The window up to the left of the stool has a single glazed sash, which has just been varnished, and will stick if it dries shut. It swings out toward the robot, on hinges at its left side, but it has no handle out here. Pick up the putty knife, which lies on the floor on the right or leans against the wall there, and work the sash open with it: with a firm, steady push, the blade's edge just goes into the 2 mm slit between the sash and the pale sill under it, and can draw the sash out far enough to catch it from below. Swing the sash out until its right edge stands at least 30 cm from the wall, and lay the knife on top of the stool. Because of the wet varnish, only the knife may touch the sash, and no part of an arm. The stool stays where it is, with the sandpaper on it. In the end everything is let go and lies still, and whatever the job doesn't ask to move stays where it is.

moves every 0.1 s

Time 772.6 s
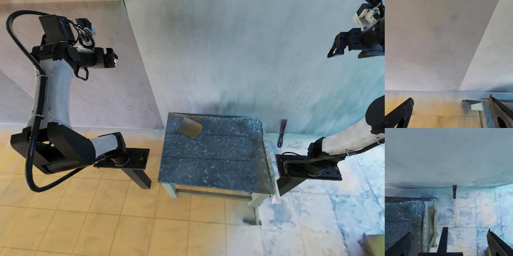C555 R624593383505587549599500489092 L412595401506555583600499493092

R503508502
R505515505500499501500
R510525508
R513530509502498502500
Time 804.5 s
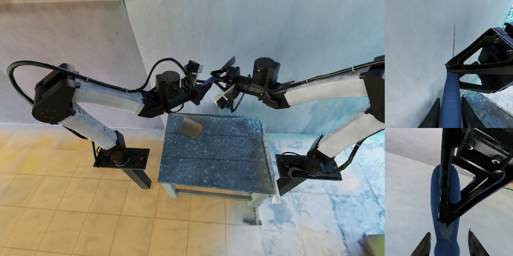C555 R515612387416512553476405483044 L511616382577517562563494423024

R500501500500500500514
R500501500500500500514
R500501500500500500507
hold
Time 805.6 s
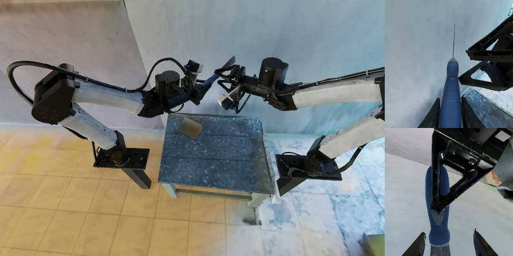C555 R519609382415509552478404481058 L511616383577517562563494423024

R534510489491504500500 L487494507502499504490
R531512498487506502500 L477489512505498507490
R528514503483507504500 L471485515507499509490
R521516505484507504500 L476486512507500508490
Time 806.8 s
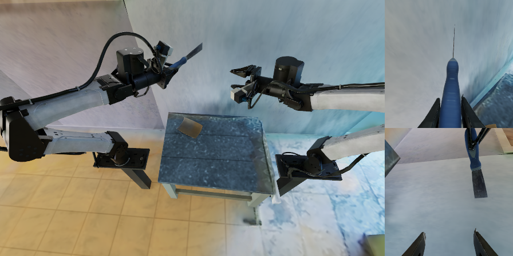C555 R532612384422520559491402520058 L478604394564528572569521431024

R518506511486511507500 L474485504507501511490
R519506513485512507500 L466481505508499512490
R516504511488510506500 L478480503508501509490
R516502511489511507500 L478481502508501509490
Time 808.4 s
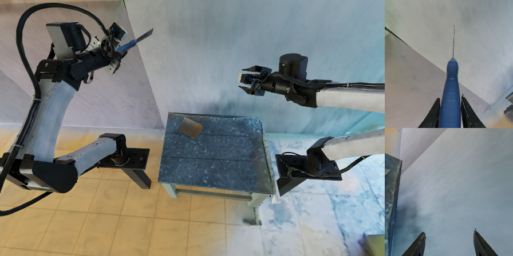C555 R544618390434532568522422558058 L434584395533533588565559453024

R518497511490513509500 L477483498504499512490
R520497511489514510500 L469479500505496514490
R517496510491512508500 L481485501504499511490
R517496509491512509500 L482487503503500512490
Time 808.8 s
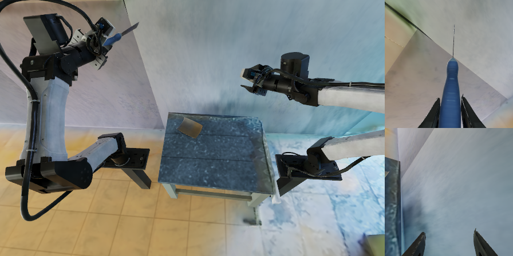C555 R547618391438535570532430564058 L425577393523530593562569462024

R518496509491513509500 L477487503501498512490
R520497510489514510500 L469482504502496514490
R517496509492512508500 L481487503502499511490
R517495509493512509500 L481487504502500511490
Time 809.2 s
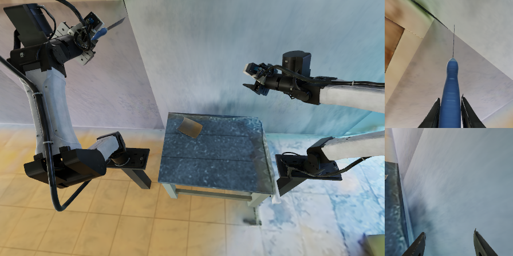C555 R550619392441538572542439567058 L415571393512529595556577469024

R518497508492513509500 L476486504502499511490
R520498509490515510500 L468481505502496513490
R517497508492512508500 L480489505501500510490
R518496508493513509500 L480489506501500510490
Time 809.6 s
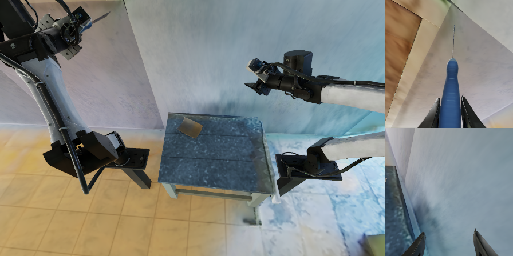C555 R553619393445540573552448568058 L405565393501527596550584476024

R519496507492514509500 L475486506501499511490
R521497507491515510500 L467482507502497512490
R518496508493513508500 L477489506500499509490
R518496508493513509500 L477489507500500509490
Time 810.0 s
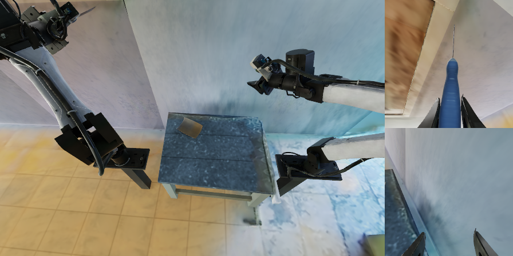C555 R556620394448543574561458567058 L395559393492524597542589481024

R519497507493514509500 L472485507502499510490
R521498507492515510500 L465482507502498512490
R518496506494513508500 L474489507501500509490
R518496506493513508500 L474488507501500509490
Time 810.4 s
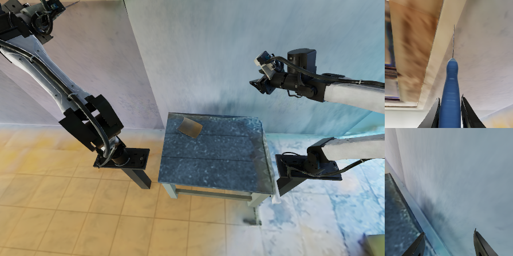C555 R559621395452545575570468564058 L385554394485521596534593485024

R519496506493514509500 L470487508502500510490
R521496506492516510500 L463482508502499512490
R518496505494513509500 L474489507501500508490
R519496505495514509500 L473490508501501508490
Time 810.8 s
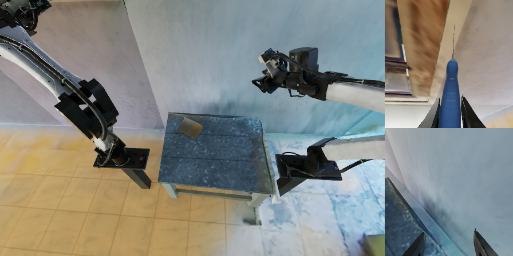C555 R562621395456548576578478559058 L374549395479517596525596488024

R520497505494515509500 L469488508502501510490
R522498505492516510500 L461485508502500512490
R518497505494513508500 L473494508500501507490
R519496505494515510500 L472494508500501507490
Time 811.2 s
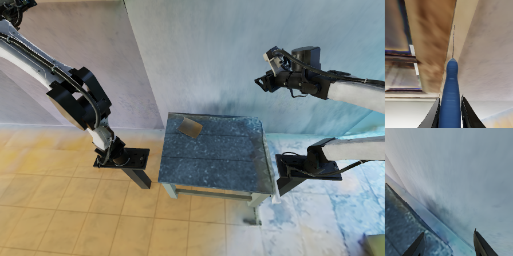C555 R566622395460550576584488552058 L363545397475512596516598491024

R522497504493517511500 L469490509501501509490
R522497504494517510500 L470491508501501509490
R523496504493519512500 L473498509500501506490
R525496503492521513500 L476498508500501506490
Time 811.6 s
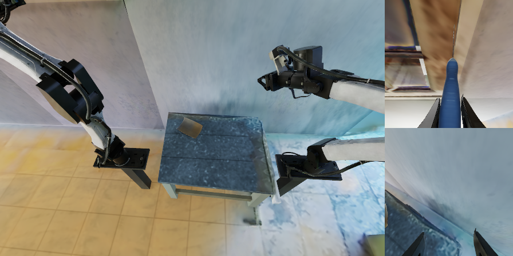C555 R570623395465554577591501541058 L355541398474508596507600494024

R529497502491523515500 L484498507500501504490
R529496502491524516500 L490501505
R529496502491525516500 L494503504
R529497501491525517500 L495503504
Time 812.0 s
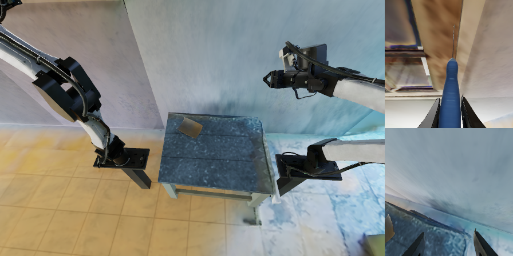C555 R576623395472558576596517522058 L353540398474507596504600494024

R528497500493525516500 L494503504
R526496500494523514500 L494503504
R522496500495520511500 L495503504
R521496501496518510500 L496503502
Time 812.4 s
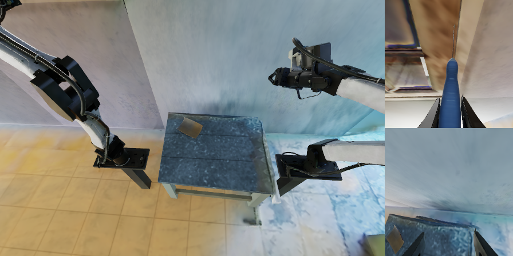C555 R581624394478561576595531503058 L351541399474507596504600493024

R520496501497516509500
R519496500497516508500
R516496500498513505500
R516496501499512505500
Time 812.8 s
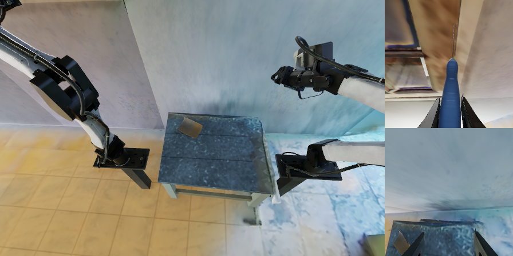C555 R583624393481563575592537492058 L351541399474507596504600493024

R517496501499512504500
R515496500499510503500
R512496501500508502500
R511496502501507501500
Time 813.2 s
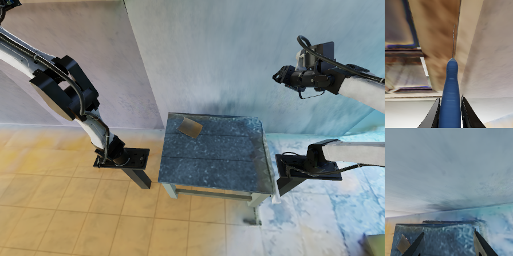C555 R585624393482564575591540487058 L351541399474507596504600493024

R511496502501506500500
R511496501501506499500
R509497501501505499500
R506498501500503499500
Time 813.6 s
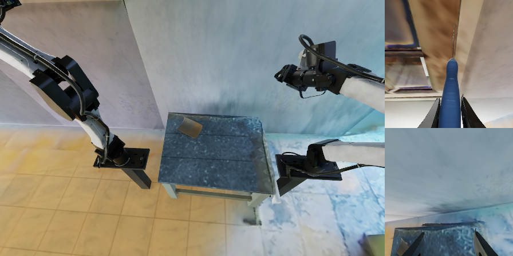C555 R587623394486563576590540483058 L351541399474507596504600493024

R504500501
R501500500
hold
hold
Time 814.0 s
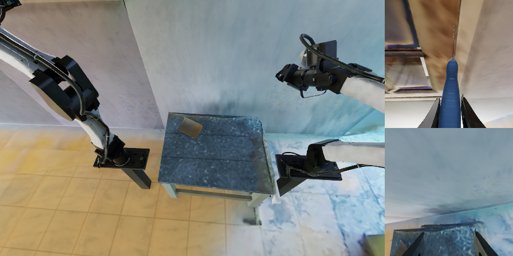C555 R588623394487563577590540482058 L351541399474507596504600493024

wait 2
L501503505501499500490
L502505508502498499490
L501510509501497497490
L502512507500497495490
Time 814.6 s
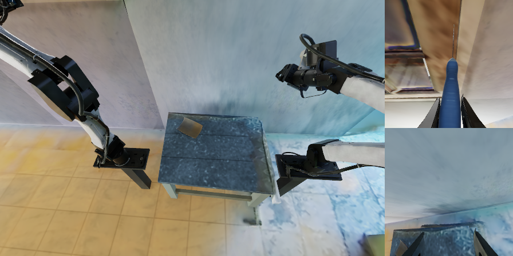C555 R588623394487563577590540482058 L351541401474505596502600495024

L503508505501496496490
L505507505501496496490
L506507506502496496490
L505508506502495496490
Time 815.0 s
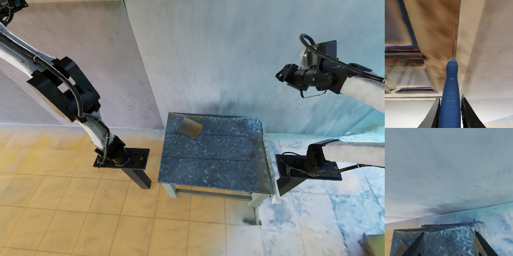C555 R588623394487563577590540482058 L351543404472504596502600496024

L504508504501496496490
L502507502501496496490
L502505500501497496490
L504504500500498496490
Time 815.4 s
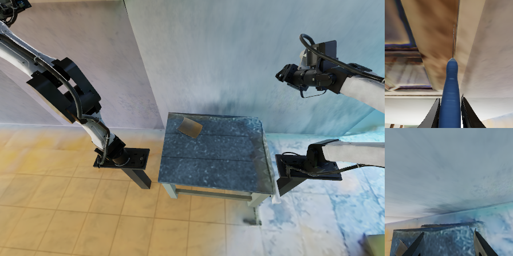C555 R588623394487563576590540482058 L351544404469504595503600497024

L505503499500499497490
L506503500500499497490
L504504499500499497490
L502504500
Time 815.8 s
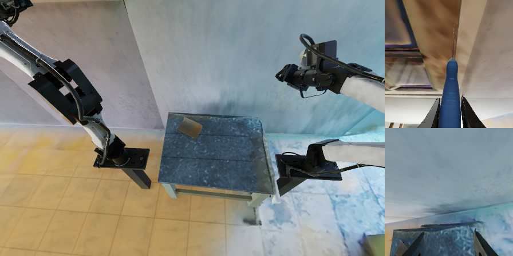C555 R588623394487563576590540482058 L352543404468503595504600498024

L500504500
L499503501
hold
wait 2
L503501504
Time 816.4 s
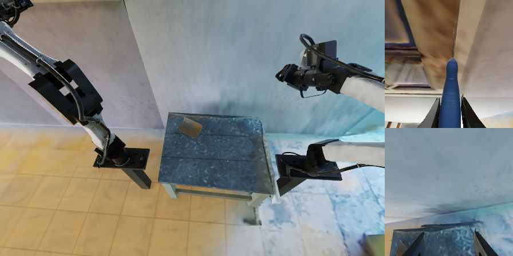C555 R588623394487563576590540482058 L352544404468504595505600497024

L506501508
L507501510
L506500510
L506499510
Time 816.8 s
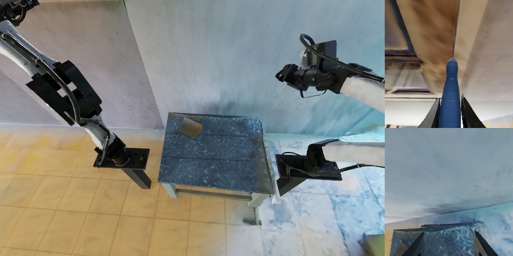C555 R588623394487563576590540482058 L355545408470505595505600497024

L505499510
L502499506
L500499505
L499504505
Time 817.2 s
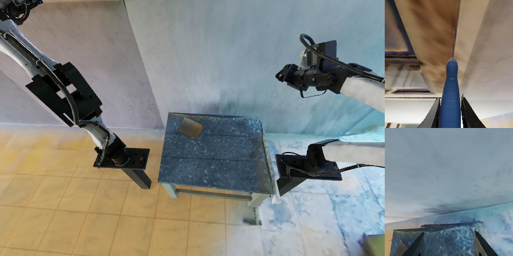C555 R588623394487563576590540482058 L356544409468505594506600497024

L499508505
L499509505
L498511505
L498513505
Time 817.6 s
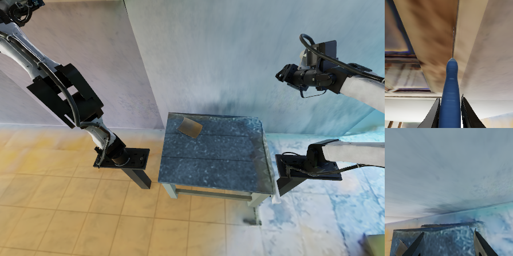C555 R588623394487563576590540482058 L357546409467503594505600498024

L497513505
L496512503
L494513501
L495512501
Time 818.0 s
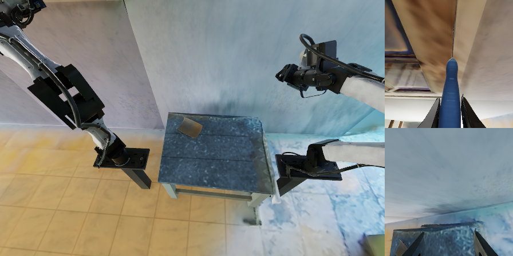C555 R588623394487563576590540482058 L357546409467502594504600499024

L496511503498502499490
L496511503498502499490
L496511503498502499490
L496511503498502499490
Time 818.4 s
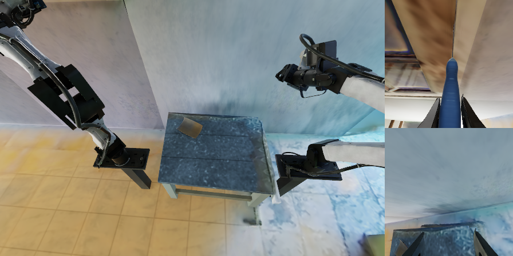C555 R588623394487563576590540482058 L357546409467502594504600499024

L496511503497502499490
L497510503497502499490
L497510503498501499490
L497509503
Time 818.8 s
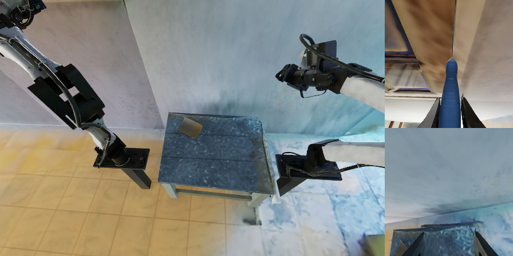C555 R588623394487563576590540482058 L356547409468502595504600499024

L497509503
L498508503
L498507503
L498505502
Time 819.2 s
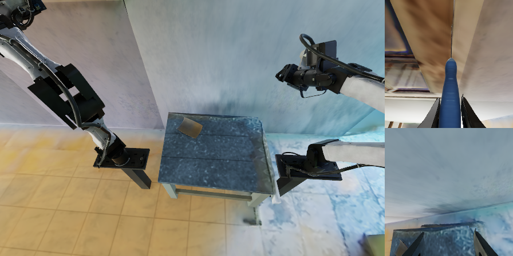C555 R588623394487563576590540482058 L356547409468502595504600499023

L498504502
L498503502
L498503502
L499503502
L499502501
hold
L501502504499501499490
L503503508
L505503511499502499490
L507504516499503499490
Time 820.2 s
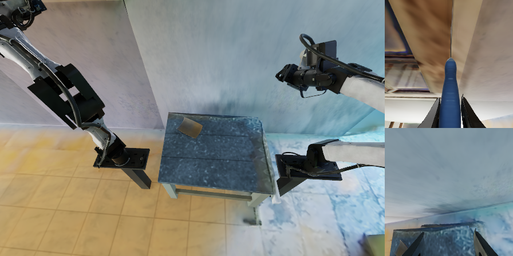C555 R588623394487563576590540482058 L356548409468502595503600499023

L509506521498504498490
L511509526498505497490
L512510529498506497490
L513513532498507495490
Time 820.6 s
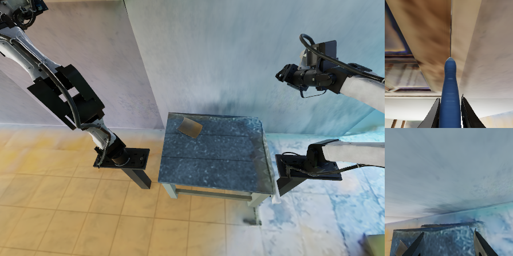C555 R588623394487563576590540482058 L356548409465503594502600498023

L514514531498508495490
L515513531498510495490
L516513530498511495490
L517513530499512495490
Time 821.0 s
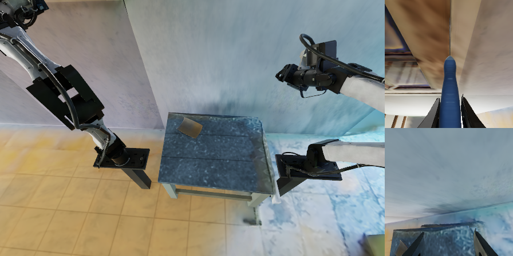C555 R588623394487563576590540482058 L355548409461503592502600497023

L511502517500510496490
L505493503501508497490
L504489497501507498490
L504485490502505498490
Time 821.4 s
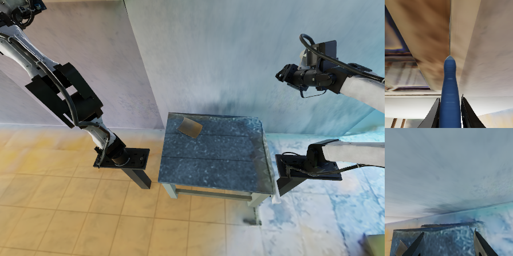C555 R588623394487563576590540482058 L354548410464504593502600497023

L504484483503503499490
L502486479502501498490
L501485473502498499490
L499482467503495500490
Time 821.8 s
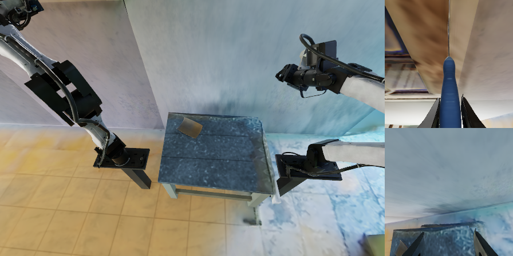C555 R588623394487563576590540482058 L354548409469505595503600496024

L498481462503493500490
L497481458503492500490
L498482456503491501490
L504476465505495504490
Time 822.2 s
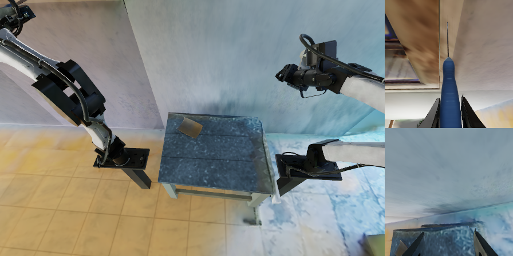C555 R588623394487563576590540482058 L348553400464511593511599492024

L516476480508501506490
L520478486510502507490
L523484491512503506490
L523489493514503504490
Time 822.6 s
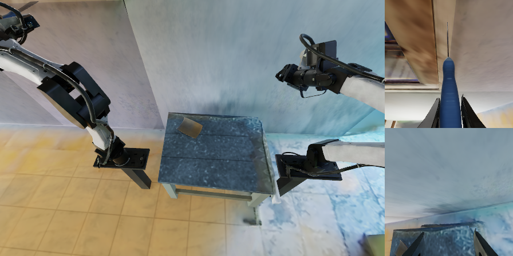C555 R588623394487563576590540482058 L349558399466507594508600496024

L522492494515502502490
L520492495516502501490
L518485494514501500490
L517482494513500500490
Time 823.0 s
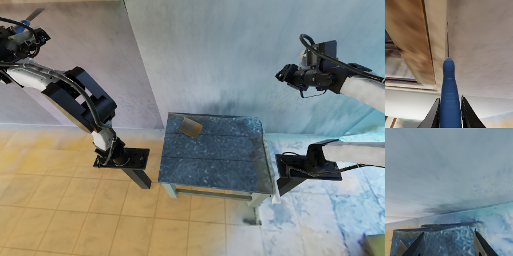C555 R588623394487563576590540482058 L351566400468499595509599504024

L516478494514499502490
L515476494514499502490
L513476493513498501490
L511472492512497502490
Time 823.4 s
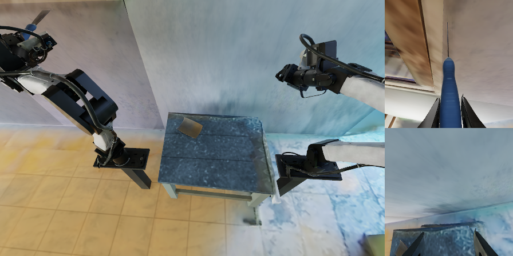C555 R588623394487563576590540482058 L352571401469494595511599509024

L511470491512497503490
L510469491512497504490
L510471491512497503490
L510472492512497503490
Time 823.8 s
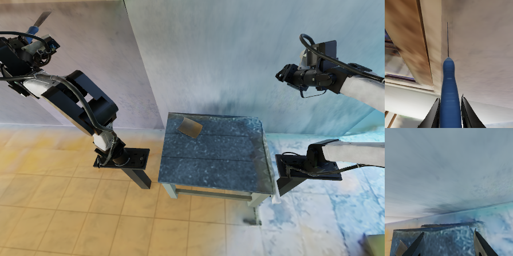C555 R588623394487563576590540482058 L353573401469491595511599513024

L510469491511497503490
L509466491510497503490
L509462490510498504490
L510461490510498505490
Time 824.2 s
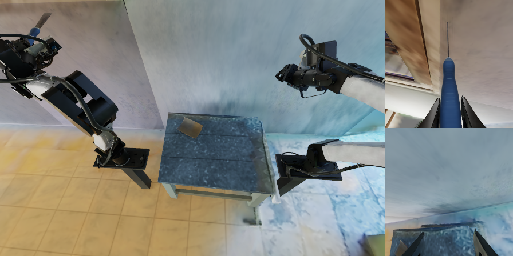C555 R588623394487563576590540482058 L353574402468490594513598514024

L510462490509498505490
L510463490509498505490
L508467492508498505490
L505476495506499503490
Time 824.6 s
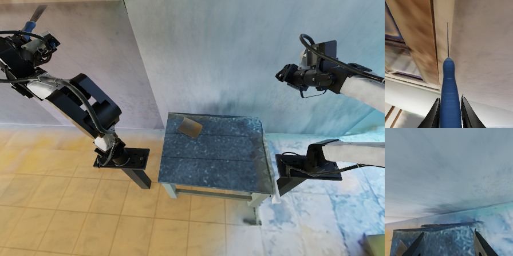C555 R588623394487563576590540482058 L355568400467484593509598520024

L501485498503499502490
L501490499
L501493499
L501496499
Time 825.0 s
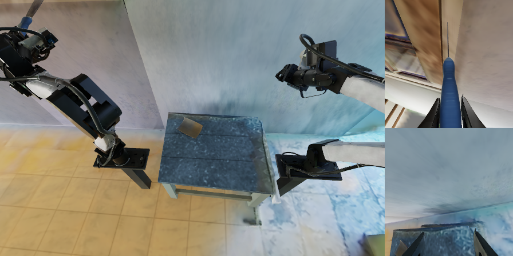C555 R588623394487563576590540482058 L355565399467481592508597522024

hold
hold
hold
L504500505
L508500510
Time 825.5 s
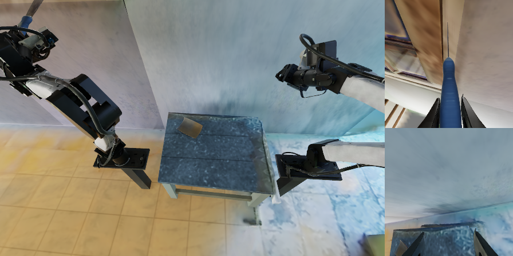C555 R588623394487563576590540482058 L356565400468481593508597523024

L510500513
L509501513
L508501513
L507502513
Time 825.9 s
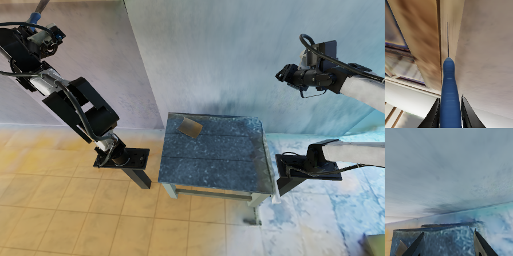C555 R588623394487563576590540482058 L361565406469481593509597523024

L507501512499497501490
L506502512499497501490
L503502508499497501490
L499502504499497501490
